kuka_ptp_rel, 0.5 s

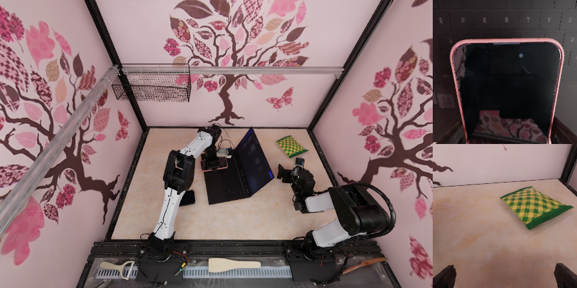R joints 4 90 15 58 8 5, 370 -301 91, 95 -7 -30, -8 -100 -3, 93. L joints -23 135 118 -70 7 56, 421 99 52, -1 -12 -99, -99 -17 3, 74. Camera -124 90 870, 64 -1 -77, -1 -100 0

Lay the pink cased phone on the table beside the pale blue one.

L: PTP_REL {A1 -0.24, A2 -0.25, A3 -0.28, A4 0.25, A5 -0.28, A6 -0.15}
L: GRIP(55.9)
